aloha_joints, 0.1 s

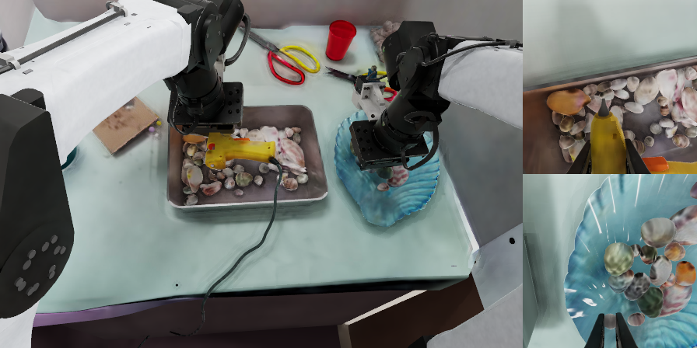R joints -7 101 66 -50 -1 -8, 326 -268 52, 10 1 -100, 0 -100 -1, 12. L joints -31 127 107 -58 5 -20, 405 -30 70, 13 -19 -97, -21 -96 16, 30. Camera 56 -1 558, 47 -15 -87, -17 -98 8
[-0.541, 2.219, 1.872, -1.013, 0.096, -0.348, 0.32, -0.128, 1.756, 1.154, -0.875, -0.014, -0.131, 0.13]

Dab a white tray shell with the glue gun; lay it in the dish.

[-0.549, 2.233, 1.877, -1.097, 0.087, -0.354, 0.21, -0.128, 1.756, 1.153, -0.874, -0.013, -0.131, 0.10]
